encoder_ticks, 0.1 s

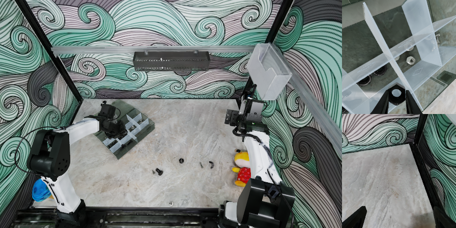R joints -14 78 66 -27 -3 -2, 400 -400 245, 76 -15 -64, -20 -98 0, 92. L joints -10 109 72 -29 11 -37, 424 195 68, 36 -28 -89, 33 -85 41, 23. Camera -109 -85 866, 64 1 -76, 1 -100 -1
1885,2939,2797,1744,2019,2027,92,1935,3289,2870,1721,2178,1623,23

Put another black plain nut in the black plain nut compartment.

1885,2939,2797,1744,2019,2027,92,1936,3311,2864,1735,2176,1625,0
